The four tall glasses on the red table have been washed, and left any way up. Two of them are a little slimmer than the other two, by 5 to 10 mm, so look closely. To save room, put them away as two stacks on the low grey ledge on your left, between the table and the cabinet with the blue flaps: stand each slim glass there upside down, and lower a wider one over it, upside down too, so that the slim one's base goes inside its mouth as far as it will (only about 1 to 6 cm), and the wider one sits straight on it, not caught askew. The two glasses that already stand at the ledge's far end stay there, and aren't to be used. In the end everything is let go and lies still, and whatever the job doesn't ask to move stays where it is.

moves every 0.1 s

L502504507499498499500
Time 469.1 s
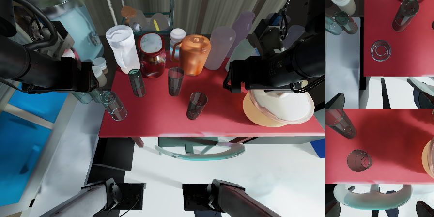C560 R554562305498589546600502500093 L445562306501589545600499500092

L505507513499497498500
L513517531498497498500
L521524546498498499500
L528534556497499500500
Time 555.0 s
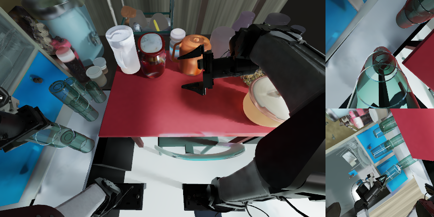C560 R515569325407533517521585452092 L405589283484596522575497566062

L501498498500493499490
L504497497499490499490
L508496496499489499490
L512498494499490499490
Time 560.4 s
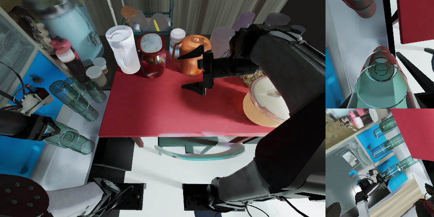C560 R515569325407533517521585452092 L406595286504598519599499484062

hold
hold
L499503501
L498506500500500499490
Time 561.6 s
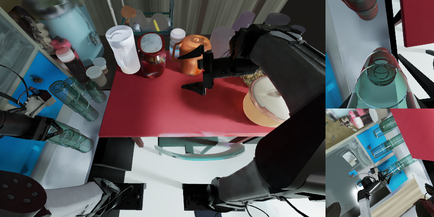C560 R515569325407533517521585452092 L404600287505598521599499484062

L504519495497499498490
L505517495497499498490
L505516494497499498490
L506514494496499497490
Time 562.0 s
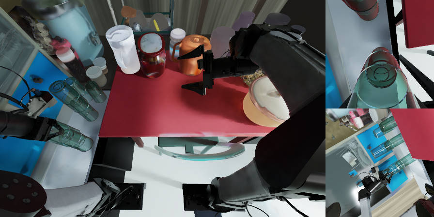C560 R515569325407533517521585452092 L404601288504597522599499484062

L506514493496499497490
L506513493496499497490
L506513493496499497490
L506513494496499497490
L506513494496499497490
L506512494496499497490
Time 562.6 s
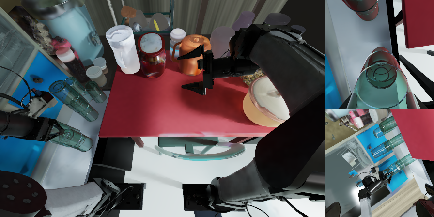C560 R515569325407533517521585452092 L404601288504597522599499484062

L505512494496500497490
L505512494496500498490
L505512494496499498490
L505511494496499497490
L504511494496499497490
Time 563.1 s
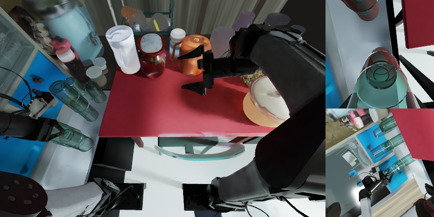C560 R515569325407533517521585452092 L404602288504597522599500484062

L504511494496500497490
L504510494496500497490
L504510494496499497490
L504510494496499498490
L504510494496499498490
L504510494496500498490
L504509494496500498490
L504509494496500498490
L504509494496499498490
L504509494496499498490
L504509494496500498490
L504509494496500498490
L504508494496500498490
L504508494496499498490
L504508494496499498490
L504508494496499498490
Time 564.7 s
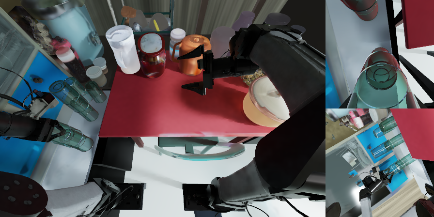C560 R515569325407533517521585452092 L404602288504597523599500484062

L504508494496500498490
L503504496496500498531
L502501497496500498531
L501500498496500498525
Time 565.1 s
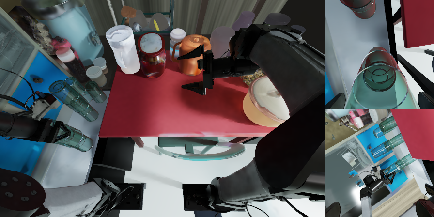C560 R515569325407533517521585452092 L405604287507598520599496484091

L498494499
L496486499
L495479500501500504500
L492467500501500505500
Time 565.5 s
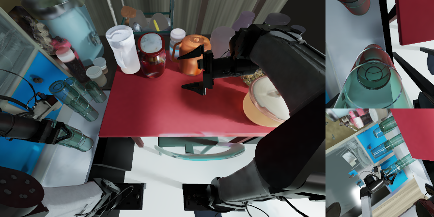C560 R515569325407533517521585452092 L407604286511598517598492484091

L490457500502501506500
L489451500503501506500
L489450499503501506500
L489450498501494505500
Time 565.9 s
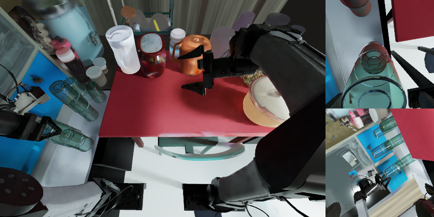C560 R515569325407533517521585452092 L406591285511598517598492484091

L489450497500488504500
L501457509502489506500
L513464522505493509500
L520474524505499509500
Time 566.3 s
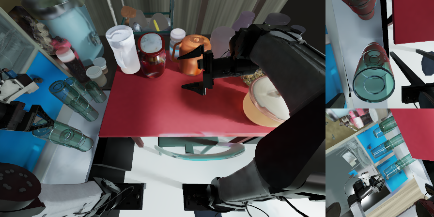C560 R515569325407533517521585452092 L406582287509598518599493491091

L521476520506502509500
L510477511506501509500
L503481505505500508500
L499484502504499506500
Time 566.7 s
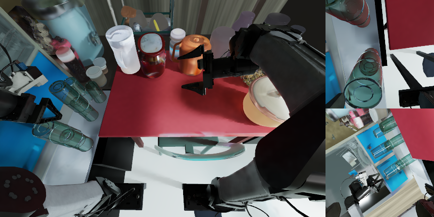C560 R515569325407533517521585452092 L412580292507598520599495488091

L499484501504499506500
L499484501504499506500
L499484501504499506500
L499485502503500506500
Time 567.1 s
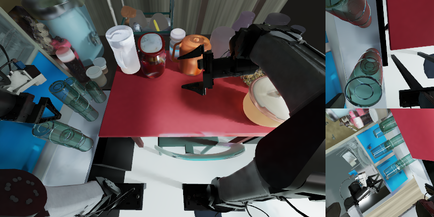C560 R515569325407533517521585452092 L412578292505598521599498489091

L499489502503500505500
L499494501
hold
hold
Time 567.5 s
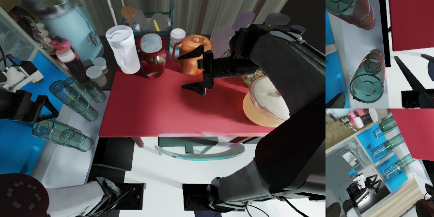C560 R515569325407533517521585452092 L412576292501597523599501489091

hold
hold
hold
hold
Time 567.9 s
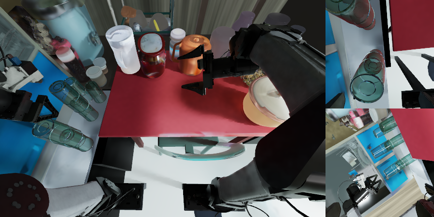C560 R515569325407533517521585452092 L412576292501597523599502489091

hold
hold
hold
hold
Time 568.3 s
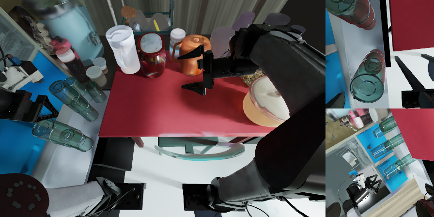C560 R515569325407533517521585452092 L412576292501597523599502489091

hold
hold
hold
hold
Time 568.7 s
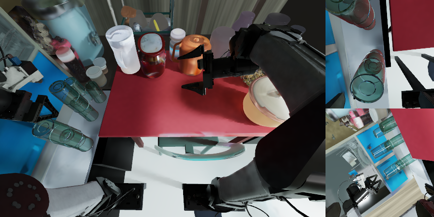C560 R515569325407533517521585452092 L412576292501597523599502489091

done
